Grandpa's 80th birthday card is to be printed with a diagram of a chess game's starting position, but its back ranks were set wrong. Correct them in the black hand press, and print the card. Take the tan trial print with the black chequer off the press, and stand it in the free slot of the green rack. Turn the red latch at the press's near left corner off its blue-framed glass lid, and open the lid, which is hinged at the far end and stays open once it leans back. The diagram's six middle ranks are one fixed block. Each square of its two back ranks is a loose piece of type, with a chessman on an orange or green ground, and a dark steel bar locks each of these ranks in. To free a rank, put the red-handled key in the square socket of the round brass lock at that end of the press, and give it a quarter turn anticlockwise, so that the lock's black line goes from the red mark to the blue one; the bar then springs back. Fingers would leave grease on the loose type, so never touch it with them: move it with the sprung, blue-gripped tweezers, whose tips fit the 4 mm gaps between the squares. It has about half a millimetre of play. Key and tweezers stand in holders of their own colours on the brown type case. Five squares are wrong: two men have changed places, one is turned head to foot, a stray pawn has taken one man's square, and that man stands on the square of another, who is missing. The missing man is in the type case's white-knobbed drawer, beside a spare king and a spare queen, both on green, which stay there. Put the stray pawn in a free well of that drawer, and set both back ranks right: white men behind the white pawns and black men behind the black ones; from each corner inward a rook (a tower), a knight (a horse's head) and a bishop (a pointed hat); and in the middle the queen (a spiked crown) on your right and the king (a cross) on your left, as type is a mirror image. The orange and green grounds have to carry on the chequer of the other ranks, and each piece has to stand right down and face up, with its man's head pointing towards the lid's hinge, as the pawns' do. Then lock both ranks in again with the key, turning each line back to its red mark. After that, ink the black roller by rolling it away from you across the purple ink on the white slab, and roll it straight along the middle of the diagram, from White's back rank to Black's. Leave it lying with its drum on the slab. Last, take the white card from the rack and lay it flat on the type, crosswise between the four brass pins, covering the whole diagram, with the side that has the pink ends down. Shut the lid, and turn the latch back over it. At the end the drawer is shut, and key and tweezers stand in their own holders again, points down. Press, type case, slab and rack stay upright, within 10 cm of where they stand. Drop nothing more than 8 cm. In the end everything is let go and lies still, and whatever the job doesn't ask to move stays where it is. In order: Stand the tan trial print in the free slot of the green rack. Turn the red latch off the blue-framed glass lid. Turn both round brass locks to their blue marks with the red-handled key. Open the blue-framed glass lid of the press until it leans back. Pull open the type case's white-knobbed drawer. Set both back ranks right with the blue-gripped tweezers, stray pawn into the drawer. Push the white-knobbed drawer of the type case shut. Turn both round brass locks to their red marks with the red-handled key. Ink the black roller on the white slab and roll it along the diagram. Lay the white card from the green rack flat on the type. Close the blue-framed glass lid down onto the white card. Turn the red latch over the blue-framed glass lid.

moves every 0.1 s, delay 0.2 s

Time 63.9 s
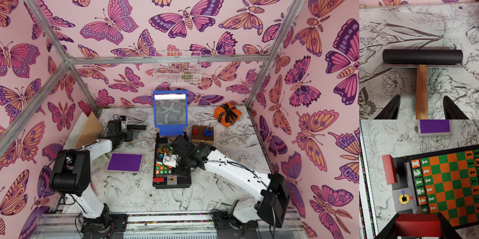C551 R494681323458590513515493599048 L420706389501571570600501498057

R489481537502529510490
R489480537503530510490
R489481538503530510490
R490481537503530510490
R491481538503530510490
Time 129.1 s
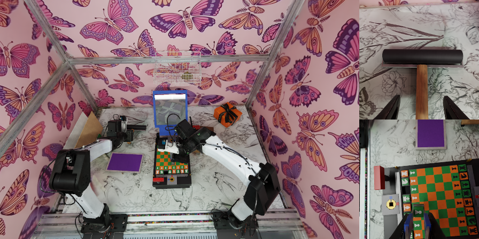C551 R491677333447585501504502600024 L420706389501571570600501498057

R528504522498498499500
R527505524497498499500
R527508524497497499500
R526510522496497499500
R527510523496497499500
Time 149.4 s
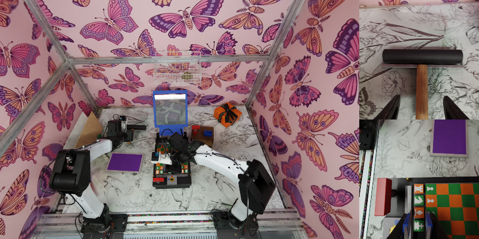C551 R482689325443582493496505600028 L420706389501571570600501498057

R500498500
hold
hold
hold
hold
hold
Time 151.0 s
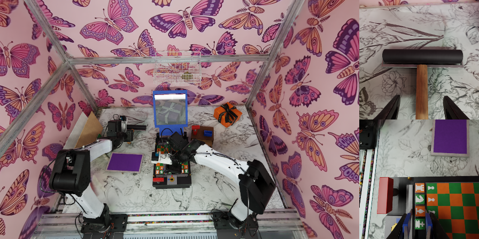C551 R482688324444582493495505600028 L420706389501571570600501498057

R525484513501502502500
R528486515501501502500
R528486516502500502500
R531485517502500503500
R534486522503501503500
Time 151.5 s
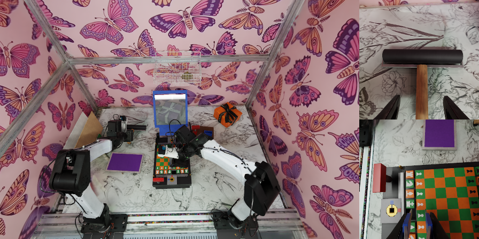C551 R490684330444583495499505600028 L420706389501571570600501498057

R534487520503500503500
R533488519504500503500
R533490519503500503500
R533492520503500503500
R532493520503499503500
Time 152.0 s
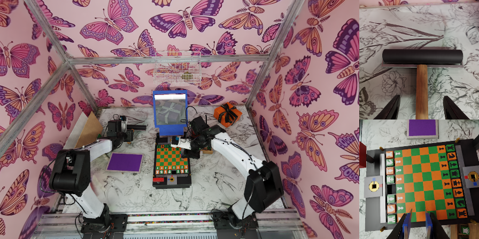C551 R505682342443582501505502600028 L420706389501571570600501498057

R531497521502499502500
R531500521501499502500
R531500521501500502500
R530501522502500502500
R529503523503500502500
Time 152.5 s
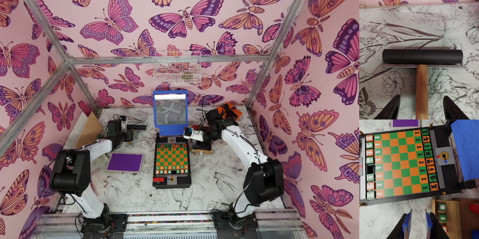C551 R519680353443582507509497600028 L420706389501571570600501498057

R529505525503500502500
R519504516
R515514513502499502500
R510521509502499502500
R510527510502499502500
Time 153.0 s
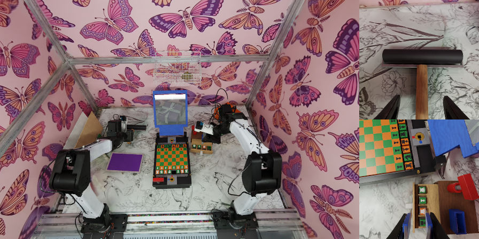C551 R532682364444582513512493599028 L420706389501571570600501498057

R511529509
R508526506
R504522503
R502519500
R502517499499500503500
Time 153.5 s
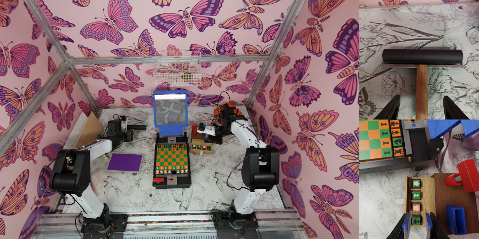C551 R536690368444582514512491599028 L420706389501571570600501498057

R502515498498501503500
R502515497497501502500
R500512496497500502500
R500513494496500502500
R500514492496500502500
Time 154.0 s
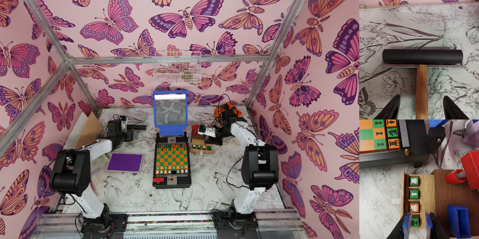C551 R537694369444581515511490599028 L420706389501571570600501498057

R500512491496501502500
R500510492496501502500
R500508494497501502500
R500506495497501502500
R500506495497501502500
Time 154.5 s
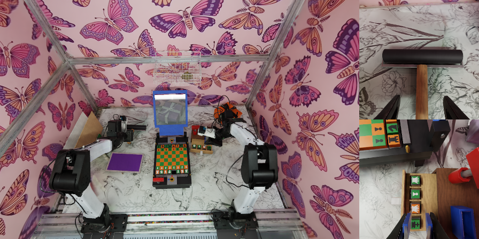C551 R537696368444582514511491599028 L420706389501571570600501498057

R500507494497501502500
R500506495497501502500
R499504496
hold
hold
hold
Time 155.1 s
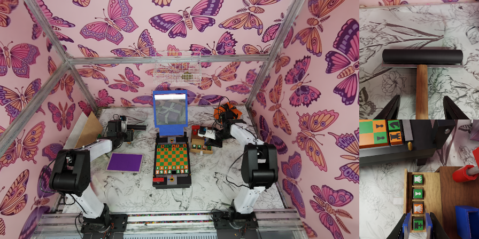C551 R537698367443581513512493599028 L420706389501571570600501498057

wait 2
R500502501
R501504501499500500500
R501506502498500500500
R501507502
R501506502498500500500
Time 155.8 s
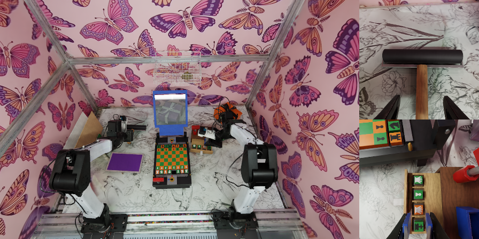C551 R537698367442581512512493599028 L420706389501571570600501498057

R501503503
R501503503
R501502504499500500500
R501501503
R500499503
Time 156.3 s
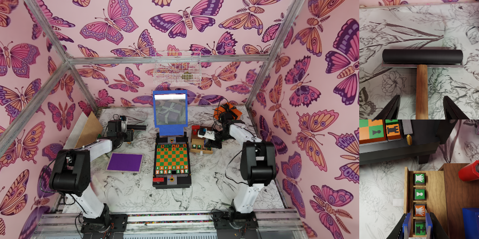C551 R537701367442581509512497599028 L420706389501571570600501498057

R500496503
R501495504
R501496504
R500496503
R500497501
hold
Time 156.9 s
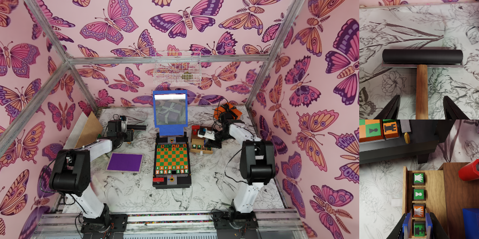C551 R537702368442581509512498599028 L420706389501571570600501498057

hold
hold
hold
R500500500501500500493
R500500500501500500493
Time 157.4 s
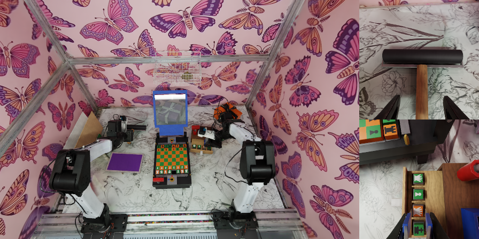C551 R537701368442581509512498599028 L420706389501571570600501498057

R500500500501500500495
hold
hold
hold
R501501500
hold
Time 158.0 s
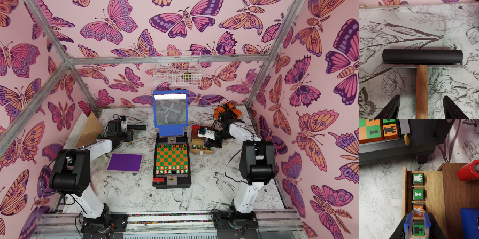C551 R537701368442581509512498599024 L420706389501571570600501498057

R501499498
R501496497501500500500
R501491497502500499500
R501487496504500499500
R501482496505500499500
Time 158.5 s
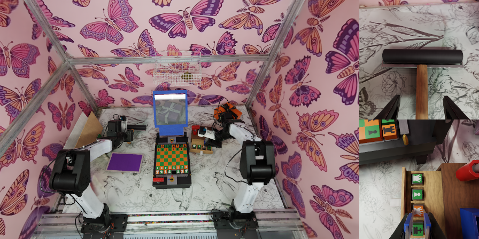C551 R537701368442581510512497599024 L420706389501571570600501498057

R501478496505500499500
R501475496503500499500
R501473494500500499500
R498462491
R494449490500499500500
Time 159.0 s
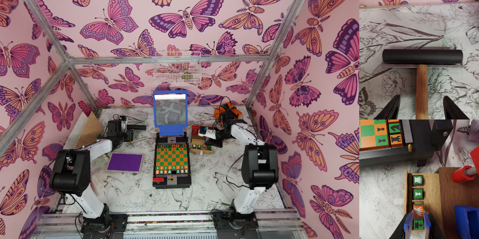C551 R537696367442580513512493599024 L420706389501571570600501498057

R483442483502498500500
R473442476503497501500
R464460467502496501500
R463476466502496501500
R467489469501498501500
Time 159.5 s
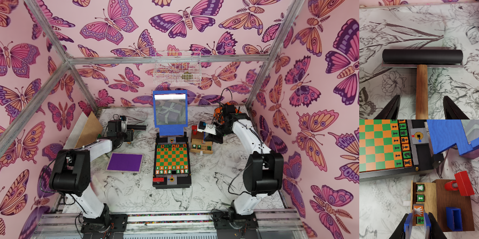C551 R534681364441580514511490599024 L420706389501571570600501498057

R469497471500499501500
R469498474501499501500
R469496475502499501500
R468495475503500501500
R468495476504500501500
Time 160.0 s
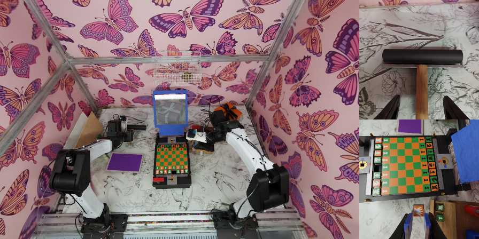C551 R518676348438578508502491600024 L420706389501571570600501498057

R468495477504500501500
R468497478504501502500
R469499480503501502500
R472500482503502502500
R478498489504502502500
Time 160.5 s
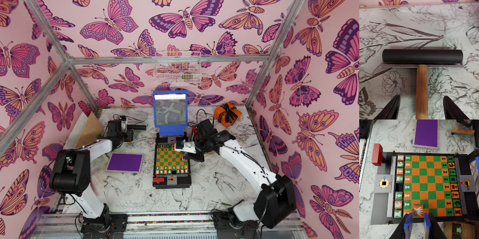C551 R504676334436577504496491600024 L420706389501571570600501498057

R482498492504503502500
R484497494504503501500
R486497494503502501500
R488496496503502501500
R490497498503502502500
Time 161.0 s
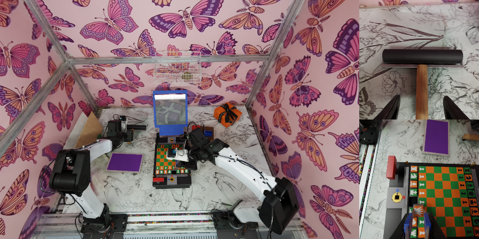C551 R497678327435576502494492600024 L420706389501571570600501498057

R492496500504502502500
R495498501504502501500
R497499502504502501500
R498502502503502500500
R499502502503501500500
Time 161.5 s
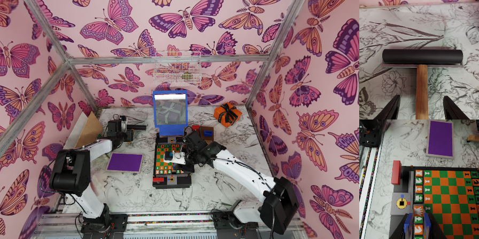C551 R494679324435576501494494600024 L420706389501571570600501498057

R498499503504501501500
R497497504504501501500
R497496504504501501500
R497495504504501501500
R497495504504501501500
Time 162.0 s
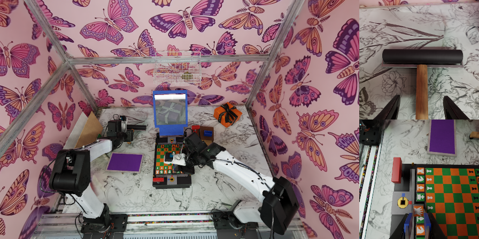C551 R494681323436577500494495600024 L420706389501571570600501498057

R497495504504501501500
R498495504504501501500
R499496503503501501500
R499497502
hold
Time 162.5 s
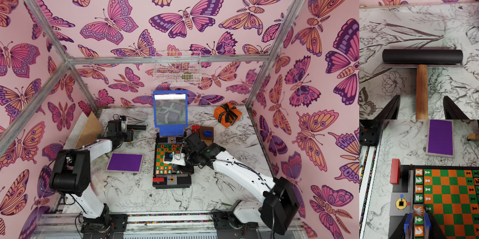C551 R494681324435576503495492600024 L420706389501571570600501498057

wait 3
R501504500499500499500
R501507499498500498500
R501508499
R500511499497500498500
R500513500496500497500
